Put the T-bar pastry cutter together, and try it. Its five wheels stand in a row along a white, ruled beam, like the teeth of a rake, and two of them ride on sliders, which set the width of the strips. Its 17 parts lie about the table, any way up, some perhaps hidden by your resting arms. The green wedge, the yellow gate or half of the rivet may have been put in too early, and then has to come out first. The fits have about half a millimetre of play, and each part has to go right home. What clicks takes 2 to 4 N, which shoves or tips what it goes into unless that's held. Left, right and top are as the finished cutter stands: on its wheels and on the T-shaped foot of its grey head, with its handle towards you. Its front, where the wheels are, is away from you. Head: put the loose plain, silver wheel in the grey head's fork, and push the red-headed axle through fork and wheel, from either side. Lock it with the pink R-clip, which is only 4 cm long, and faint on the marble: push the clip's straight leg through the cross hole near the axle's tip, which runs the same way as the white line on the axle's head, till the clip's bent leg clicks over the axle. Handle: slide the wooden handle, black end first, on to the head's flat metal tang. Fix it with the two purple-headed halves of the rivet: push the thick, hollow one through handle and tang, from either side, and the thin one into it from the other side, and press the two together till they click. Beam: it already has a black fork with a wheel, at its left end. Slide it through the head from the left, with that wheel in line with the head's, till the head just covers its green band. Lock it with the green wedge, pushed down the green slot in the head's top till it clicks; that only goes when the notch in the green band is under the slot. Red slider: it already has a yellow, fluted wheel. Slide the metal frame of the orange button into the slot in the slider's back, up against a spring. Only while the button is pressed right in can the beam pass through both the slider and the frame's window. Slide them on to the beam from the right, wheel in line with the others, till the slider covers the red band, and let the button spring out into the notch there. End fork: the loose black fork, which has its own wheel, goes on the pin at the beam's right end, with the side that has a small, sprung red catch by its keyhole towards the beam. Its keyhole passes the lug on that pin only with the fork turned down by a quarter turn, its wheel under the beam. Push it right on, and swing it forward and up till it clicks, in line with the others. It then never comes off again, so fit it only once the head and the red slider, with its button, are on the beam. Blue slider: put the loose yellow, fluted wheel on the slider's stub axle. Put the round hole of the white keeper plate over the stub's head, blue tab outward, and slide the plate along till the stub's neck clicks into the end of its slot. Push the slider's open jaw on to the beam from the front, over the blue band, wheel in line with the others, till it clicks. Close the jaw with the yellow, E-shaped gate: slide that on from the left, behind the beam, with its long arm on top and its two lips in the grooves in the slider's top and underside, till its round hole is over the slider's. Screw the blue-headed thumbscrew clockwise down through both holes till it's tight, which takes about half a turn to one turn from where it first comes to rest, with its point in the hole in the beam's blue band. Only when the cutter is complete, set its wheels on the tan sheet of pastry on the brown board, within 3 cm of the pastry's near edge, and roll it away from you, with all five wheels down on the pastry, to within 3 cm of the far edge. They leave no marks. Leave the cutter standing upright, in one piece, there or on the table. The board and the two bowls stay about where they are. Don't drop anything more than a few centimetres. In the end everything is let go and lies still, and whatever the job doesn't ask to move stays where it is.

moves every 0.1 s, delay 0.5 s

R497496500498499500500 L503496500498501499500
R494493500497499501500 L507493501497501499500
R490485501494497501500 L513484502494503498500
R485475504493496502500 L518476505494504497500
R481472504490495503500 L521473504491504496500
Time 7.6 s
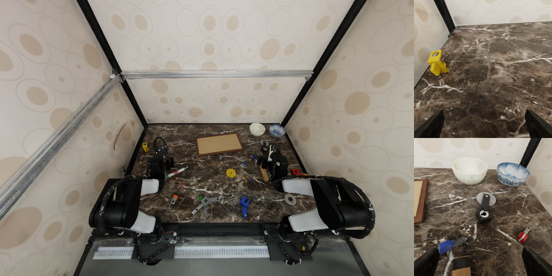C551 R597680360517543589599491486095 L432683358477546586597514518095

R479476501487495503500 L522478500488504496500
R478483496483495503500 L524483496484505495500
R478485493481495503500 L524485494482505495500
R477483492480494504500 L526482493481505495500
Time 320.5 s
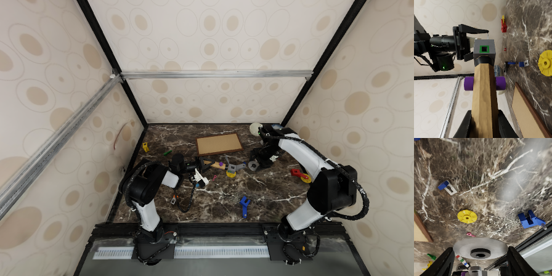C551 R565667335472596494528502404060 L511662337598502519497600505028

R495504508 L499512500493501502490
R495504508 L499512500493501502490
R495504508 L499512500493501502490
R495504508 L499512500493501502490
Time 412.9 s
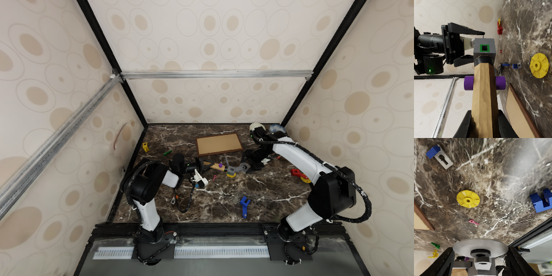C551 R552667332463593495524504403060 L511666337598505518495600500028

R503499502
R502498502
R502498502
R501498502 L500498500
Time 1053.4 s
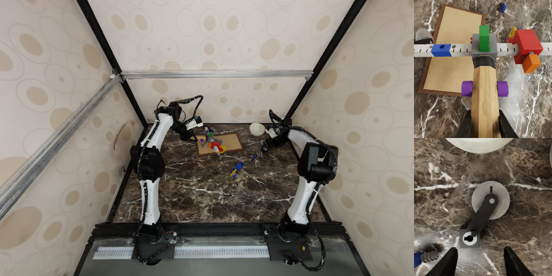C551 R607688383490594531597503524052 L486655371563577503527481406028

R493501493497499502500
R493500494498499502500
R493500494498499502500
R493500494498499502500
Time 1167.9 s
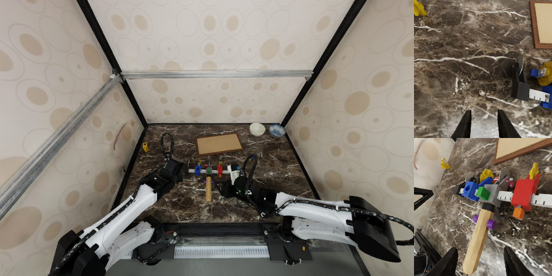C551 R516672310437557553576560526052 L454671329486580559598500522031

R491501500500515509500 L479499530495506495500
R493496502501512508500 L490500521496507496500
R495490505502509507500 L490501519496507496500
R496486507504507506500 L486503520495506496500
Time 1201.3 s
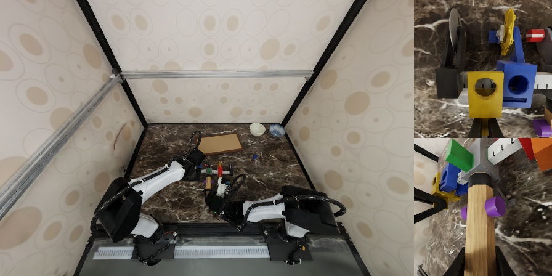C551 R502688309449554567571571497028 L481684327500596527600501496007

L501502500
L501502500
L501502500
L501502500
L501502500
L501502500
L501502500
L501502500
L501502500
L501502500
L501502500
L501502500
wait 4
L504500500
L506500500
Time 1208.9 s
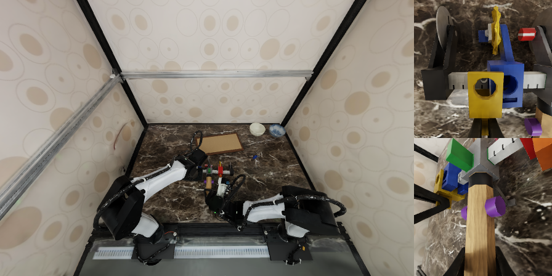C551 R502688309449554567571570497028 L484684327503597525600498495007

L496500499
L496500500
L495500500
L495500500500499503494
L498500500500498503494
L501500500500498503494
L501500499500498503494
L500500499501497504494
L500500499501496504494
L500500500501496504494
L500500500500496503494
L499500500500497502494
L497500499500497502494
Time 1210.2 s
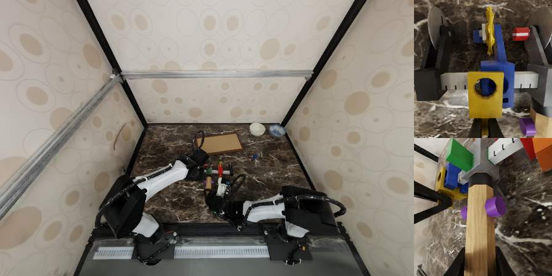C551 R502688309449554567571571497028 L486684327503597525600498494007

L496500500501497502494
L496500500501498502494
L496500500500498503494
L496500500500498503494
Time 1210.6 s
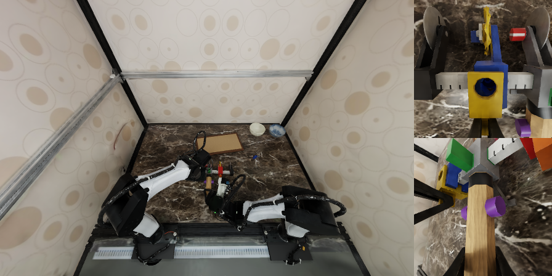C551 R502688309449554567571571497028 L488684327502597525600499495007

L496500500501498502494
L496500500501498502494
L496500500501498502494
L496500500501498502494
L496500499501498502494
L496500499501498502494
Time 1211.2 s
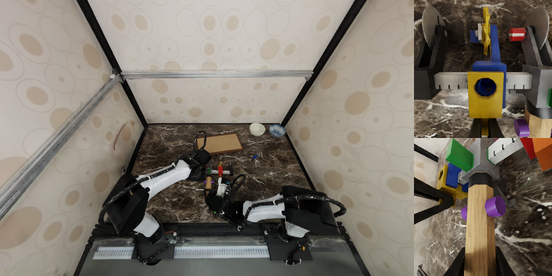C551 R502688309449554567571571497028 L488684327502597525600500496007

L496500500501498502494
L495501500501498502494
L495500500501498502494
L496500500500498502540
L497500500500499501540
L497500500500499501527
L496501500
L496501499
L496501499
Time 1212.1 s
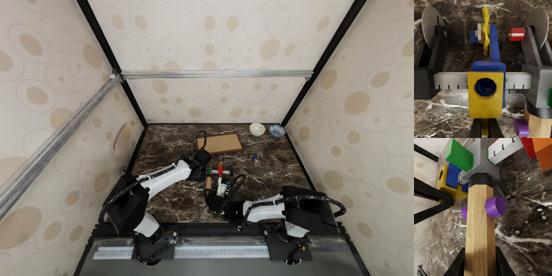C551 R502688309449554567571571497028 L488684327501597525600500496020

L496500503
L497500507501499502500
L497500507
L496502507
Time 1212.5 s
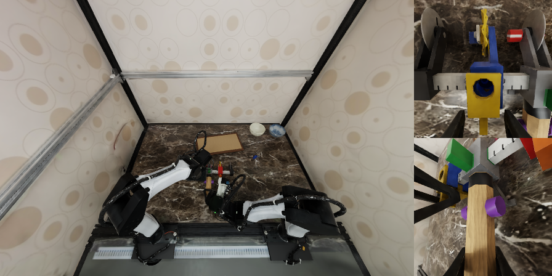C551 R502688309449554567571571497028 L488684327502597526600499496046

L495502508
L495501509500500503500
L494501509
L493501509
L493502510500500502500
L493502507
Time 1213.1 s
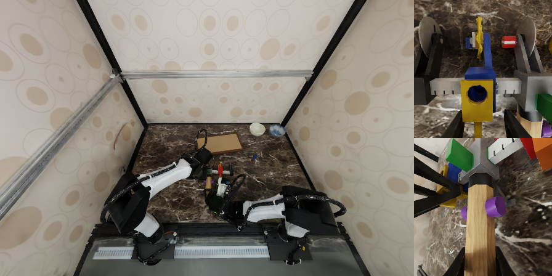C551 R502688309449554567571571497028 L490683329503596527600498495046

L492503504
L492503502
L492503501499498503500
L492503501499498503500
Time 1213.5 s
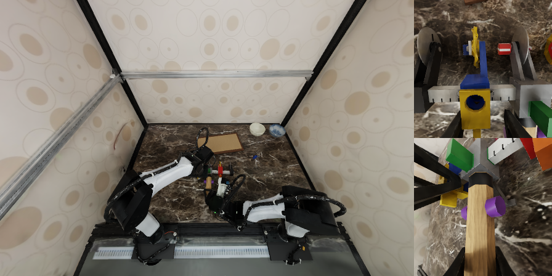C551 R502688309449554567571571497028 L491682332504596528600498494046

L492503501499498503500
L492503501499498503500
L492503501499498503500
L492503501499498503500
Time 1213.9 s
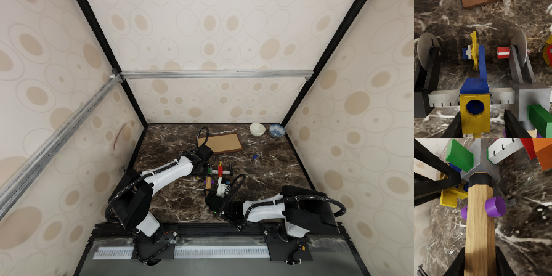C551 R502688309449554567571571497028 L491682333504596528600498493046

L492503501499498503500
L492502500
L494501500
L495500499
L495500500
L495501500
L495501500
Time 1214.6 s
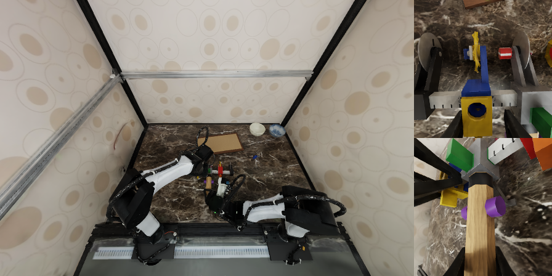C551 R502688309449554567571571497028 L490683333503596527600499494046

L495501499
L495501500
L495501499
L495501500
L495501500
L495501500
L494500500
L493500501
L494500501500499502494
L495500500501499502494
L496500500
L497500500
L497500499
L498500499
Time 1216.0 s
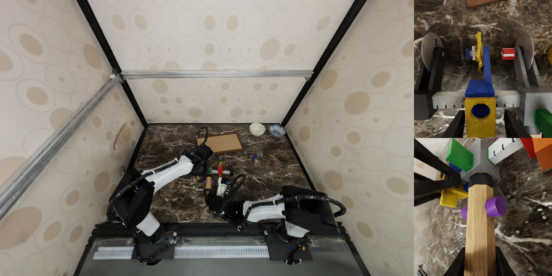C551 R502688309449554567571571497028 L490683333502596527600499495044

L498500499500500501495
L498500499500500501495
L498500499
L498500499
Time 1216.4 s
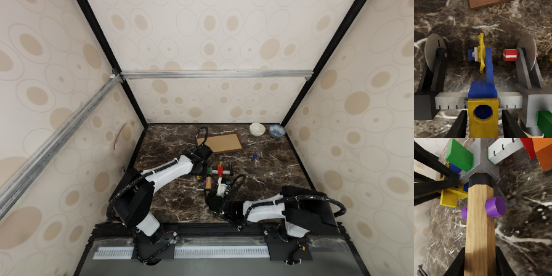C551 R502688309449554567571571497028 L489683334502596528600500495041

L498500499
L498500499
L498500499
hold
hold
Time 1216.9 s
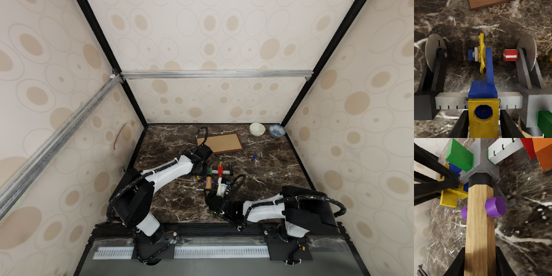C551 R502688309449554567571571497028 L489683334501596528600500495037

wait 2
L499500500500500500494
L499500500500500499494
L499500500500500499488
L499500500500500499488
L500500499500500499488
L500500499500500499494
L500500499500500499494
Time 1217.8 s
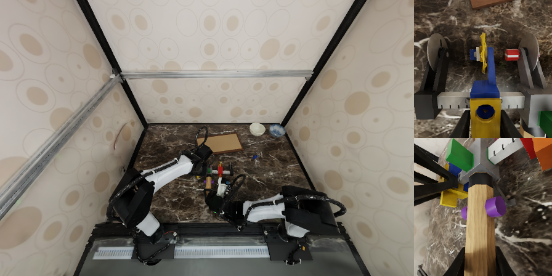C551 R502688309449554567571571497028 L489683334501596528600501495031

L499500499500499499494
L499500500500497499504
L498500499500497499500
L498500499500497499500
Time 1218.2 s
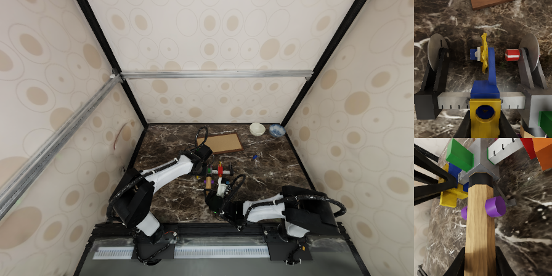C551 R502688309449554567571571497028 L489683334501596528600501495028

L497500500500501500500
L497500500500505500500
L497500499500505500500
L498501499500503500500
L499500499500498499500
L500500500500494499500
L500500499500496499500
L500500499500498499500
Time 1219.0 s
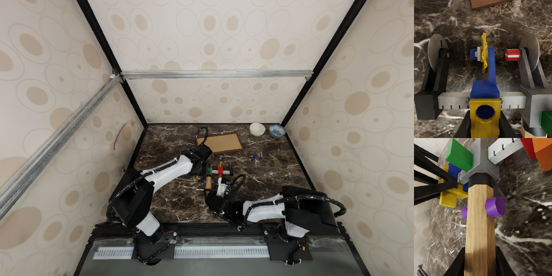C551 R502688309449554567571571497028 L488683334501596527600501493028

hold
hold
hold
hold
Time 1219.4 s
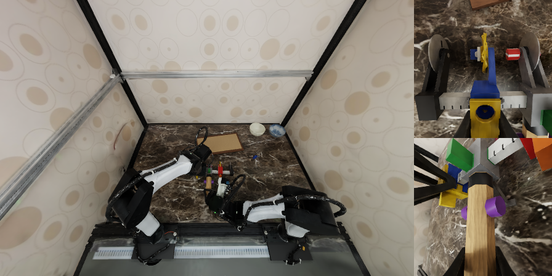C551 R502688309449554567571571497028 L488683334501596527600501494028

L500500500500498500500
L501500499500497500500
L501501499500499500500
L501500499500502500500
L501500499500500500500
L501501499500498500500
L501500499500499500500
L501500499500501500500
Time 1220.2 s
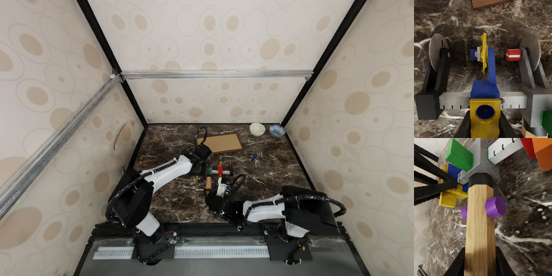C551 R502688309449554567571571497028 L488683334501596528600500495028

hold
hold
hold
hold
L501501499500499500500
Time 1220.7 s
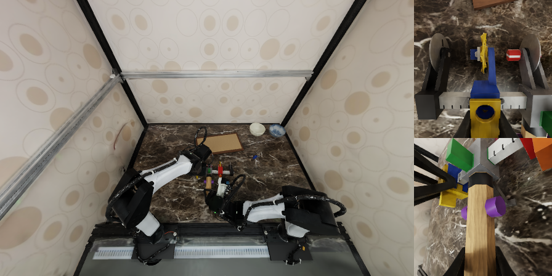C551 R502688309449554567571571497028 L488683334501596528600500495028

L501501499500497500500
L501500500500501500500
L499501500500505500500
L499501500500505501500
L501501499500504500500
L501500500500498500500
L502500500500493499500
L501500500500496500500
L500500500500499500500
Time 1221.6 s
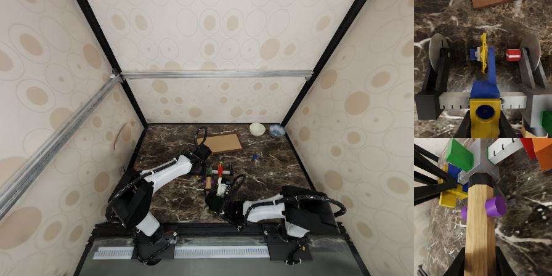C551 R502688309449554567571571497028 L488683334501596528600500493028

hold
hold
hold
hold
